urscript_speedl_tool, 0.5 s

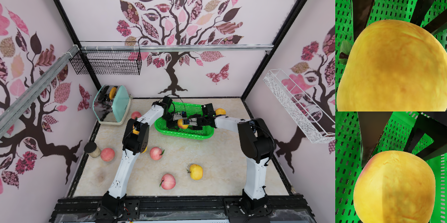R 141 752 531, -62 70 36, -6 -50 86, 54. L 65 767 528, 58 82 2, 2 1 -100, 54. Camera 795, 0 76 65, 100 0 0

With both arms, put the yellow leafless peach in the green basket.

speedl(in_tool([0.045, 0.059, -0.126, -0.16, 0.02, -0.12]), a=5) # right
rq_move(110) # right
speedl(in_tool([0.041, 0.015, -0.158, 0.17, 0.00, 0.11]), a=5) # left
rq_move(108) # left
